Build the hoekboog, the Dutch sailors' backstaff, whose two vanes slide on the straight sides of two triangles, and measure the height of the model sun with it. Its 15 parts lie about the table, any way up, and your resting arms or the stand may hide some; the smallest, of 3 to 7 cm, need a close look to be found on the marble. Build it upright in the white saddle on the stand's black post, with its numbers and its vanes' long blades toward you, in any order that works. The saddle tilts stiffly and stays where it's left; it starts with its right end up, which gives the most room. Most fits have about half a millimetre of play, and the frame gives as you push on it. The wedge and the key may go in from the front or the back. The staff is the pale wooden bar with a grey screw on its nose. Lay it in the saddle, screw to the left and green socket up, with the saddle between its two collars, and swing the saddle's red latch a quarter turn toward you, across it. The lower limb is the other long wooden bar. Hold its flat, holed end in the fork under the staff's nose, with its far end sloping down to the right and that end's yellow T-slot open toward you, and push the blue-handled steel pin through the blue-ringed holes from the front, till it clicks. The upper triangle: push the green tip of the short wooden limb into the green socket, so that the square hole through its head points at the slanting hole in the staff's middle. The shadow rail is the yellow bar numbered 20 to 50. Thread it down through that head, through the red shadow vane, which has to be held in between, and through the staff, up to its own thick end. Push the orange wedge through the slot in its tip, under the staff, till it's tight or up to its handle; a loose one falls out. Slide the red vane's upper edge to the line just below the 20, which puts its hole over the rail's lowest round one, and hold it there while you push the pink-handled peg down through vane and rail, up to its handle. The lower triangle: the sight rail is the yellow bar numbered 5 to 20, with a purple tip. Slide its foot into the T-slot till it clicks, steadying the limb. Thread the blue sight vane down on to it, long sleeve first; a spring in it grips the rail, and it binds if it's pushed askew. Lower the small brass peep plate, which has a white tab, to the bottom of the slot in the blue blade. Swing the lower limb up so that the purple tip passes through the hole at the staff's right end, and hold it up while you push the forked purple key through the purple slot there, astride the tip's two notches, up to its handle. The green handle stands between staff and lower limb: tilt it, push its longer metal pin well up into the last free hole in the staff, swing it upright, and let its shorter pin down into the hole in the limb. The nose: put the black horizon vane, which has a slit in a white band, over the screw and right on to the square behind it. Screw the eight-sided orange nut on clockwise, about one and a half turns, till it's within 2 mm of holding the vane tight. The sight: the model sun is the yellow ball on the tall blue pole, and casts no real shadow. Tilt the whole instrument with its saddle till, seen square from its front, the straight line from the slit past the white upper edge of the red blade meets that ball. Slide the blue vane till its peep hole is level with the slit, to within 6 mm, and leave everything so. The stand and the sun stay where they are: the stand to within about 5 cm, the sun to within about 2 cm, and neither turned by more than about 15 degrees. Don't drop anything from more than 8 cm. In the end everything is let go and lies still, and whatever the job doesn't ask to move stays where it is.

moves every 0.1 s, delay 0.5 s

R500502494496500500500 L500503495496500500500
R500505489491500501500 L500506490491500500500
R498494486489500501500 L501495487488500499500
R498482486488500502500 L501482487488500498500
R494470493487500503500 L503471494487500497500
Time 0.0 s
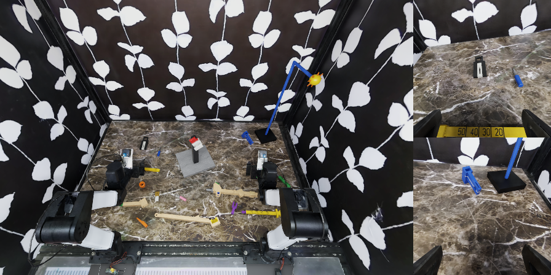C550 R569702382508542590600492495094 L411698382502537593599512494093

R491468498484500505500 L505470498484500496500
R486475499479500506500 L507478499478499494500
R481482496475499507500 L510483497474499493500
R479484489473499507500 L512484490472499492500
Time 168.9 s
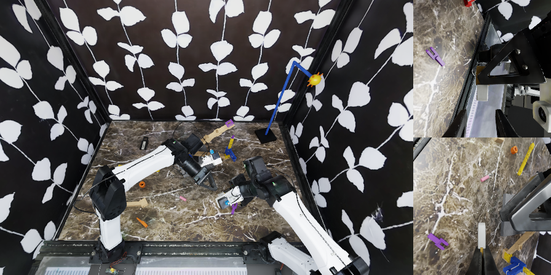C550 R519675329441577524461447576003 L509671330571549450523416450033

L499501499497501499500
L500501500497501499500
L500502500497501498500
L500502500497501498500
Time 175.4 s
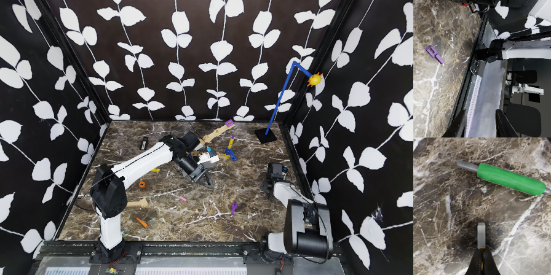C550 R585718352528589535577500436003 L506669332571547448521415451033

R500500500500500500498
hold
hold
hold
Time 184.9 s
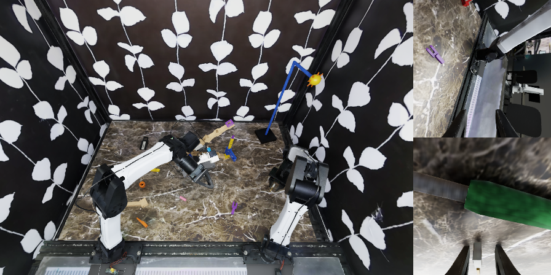C550 R587720354484597481576500435030 L506669332571547448521415451033

R498502501
R498502501
R498502501
R498502501
R498502501501500498470
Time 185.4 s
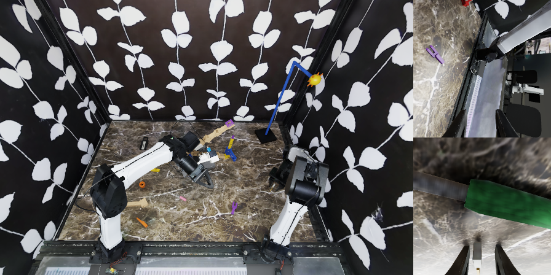C550 R587720354484597482576500435030 L506669332571547448521415451033

R498502501501500498470
R497502503502500499489
R498502504502500499494
R499502504502500500494
R499502504502500500494
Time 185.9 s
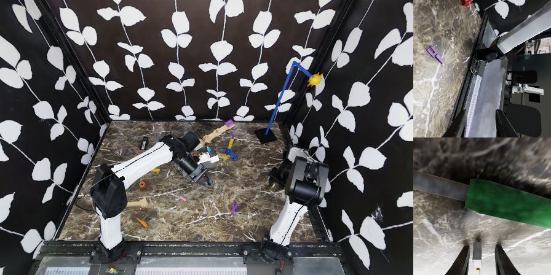C550 R587720353485597481576500435021 L506669332571547448521415451033

R499502504
R499502504
R499502504
R499502504
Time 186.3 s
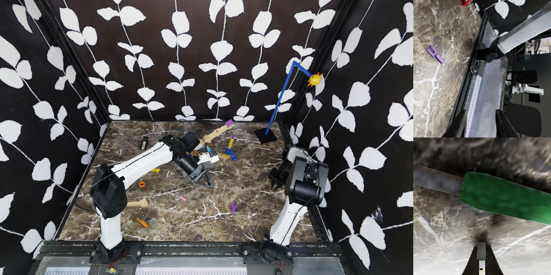C550 R587720353485597481576499436007 L506669332571547448521415451033

R499502504
R499502504
R499502504
R499502505
R498496499500500500494 L498498507505499500500
R497490494497500501494 L496497513509498499500
R498480496498499501494 L492490528517496498500
R498471499500499500494 L490482540524495496500
R500464513510496498494 L489472547529494494500
R501460527520493495494 L489465548531494492500
R498460537531488492494 L491468535525496493500
R495463545539484490494 L493469524520497494500
R490465544542482489494 L497473512515499495500
R488464544544481489494 L499477505511500496500
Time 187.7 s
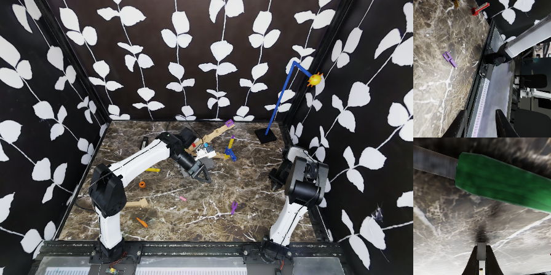C550 R586718352484596478577498436007 L504669340574553458524421443033

R486458544546481488494 L500479502509501496500
R484453544547480487494 L500479502509501496500
R479447548549480488494 L500480501508501496500
R475443551550480490494 L500481501508501496500
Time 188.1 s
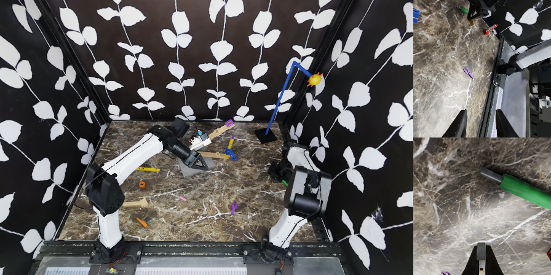C550 R584708359492600503583508445007 L501665351577557472525431432033

R467443556550480493494 L499483501507500497500
R461442559549479495494 L500487501505500497500
R456442557547479496494 L500494501503500499500
R454440552545479498494
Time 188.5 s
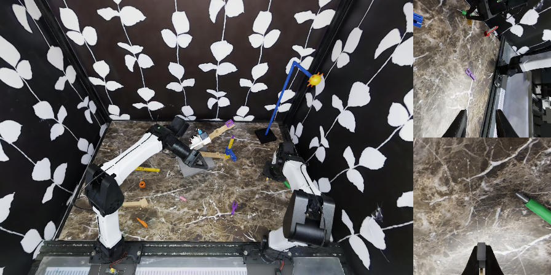C550 R577700365497592538593517467007 L501664352578557473525433430033

R455440543543481499494 L500503501
R456442535540482500494 L501503500
R459448526536484500494 L501503500
R462451519534486501494 L501503500
